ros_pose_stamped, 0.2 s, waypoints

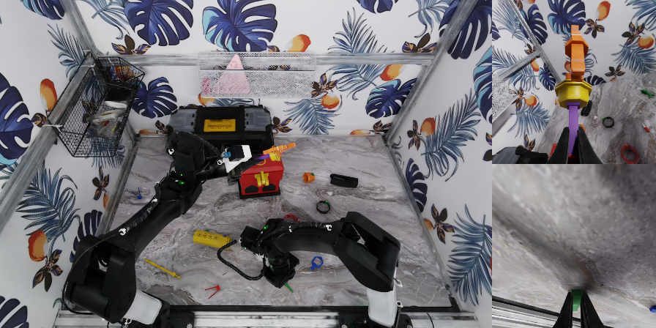R 128 -57 14, -19 -20 -96, 70 -72 1, 9. L 346 29 338, 28 -96 -5, -87 -24 -42, 9. Camera -122 54 900, 63 1 -78, 1 -100 0
right_pose: {position: {x: 0.1275, y: -0.0569, z: 0.0144}, orientation: {x: 0.918, y: 0.373, z: -0.125, w: 0.057}}
right_gripper: {position: 0.0091}
left_pose: {position: {x: 0.3459, y: 0.0286, z: 0.3377}, orientation: {x: 0.473, y: -0.550, z: 0.628, w: 0.282}}
left_gripper: {position: 0.0086}

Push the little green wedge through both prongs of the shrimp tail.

right_pose: {position: {x: 0.1268, y: -0.0567, z: 0.0188}, orientation: {x: 0.918, y: 0.372, z: -0.128, w: 0.053}}
right_gripper: {position: 0.0000}
left_pose: {position: {x: 0.3459, y: 0.0286, z: 0.3376}, orientation: {x: 0.473, y: -0.550, z: 0.628, w: 0.282}}
left_gripper: {position: 0.0000}
